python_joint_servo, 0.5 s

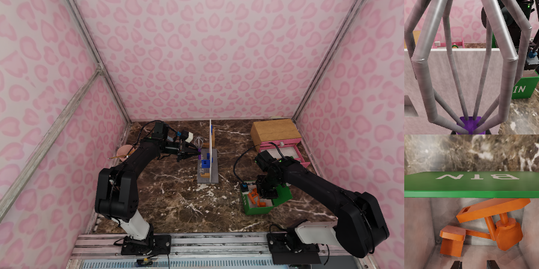R joints 26 76 50 -63 -7 -67, 178 -196 86, -5 11 -99, 100 5 -4, 22. L joints -10 96 69 -33 76 57, 319 82 235, -4 -98 -21, -100 3 1, 17. Camera -114 59 873, 64 1 -77, -1 -100 -2
right.servo_j([0.449, 1.333, 0.881, -1.092, -0.114, -1.178])
right.gripper.move(0.022)
left.servo_j([-0.174, 1.673, 1.210, -0.569, 1.318, 1.003])
left.gripper.move(0.017)

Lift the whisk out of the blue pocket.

right.servo_j([0.454, 1.301, 0.883, -1.073, -0.147, -1.173])
right.gripper.move(0.023)
left.gripper.move(0.004)
